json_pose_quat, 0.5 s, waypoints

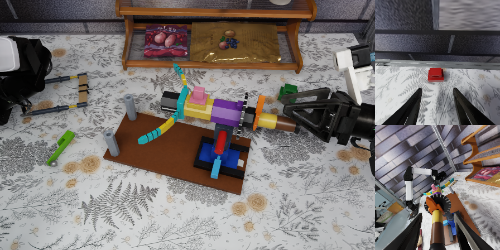R 293 -181 203, 29 96 0, 80 -25 -54, 60. L 395 468 60, -6 87 -49, 100 7 -1, 60. Camera -30 4 590, 59 -2 -81, -2 -100 1
{"right": {"position": [0.293, -0.181, 0.203], "rotation": [0.564, -0.664, -0.242, -0.427], "gripper": 0.060}, "left": {"position": [0.395, 0.468, 0.060], "rotation": [0.373, -0.591, -0.628, -0.342], "gripper": 0.060}}

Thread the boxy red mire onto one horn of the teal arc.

{"right": {"position": [0.286, -0.179, 0.191], "rotation": [0.557, -0.663, -0.256, -0.430]}, "left": {"position": [0.395, 0.501, 0.041], "gripper": 0.061}}
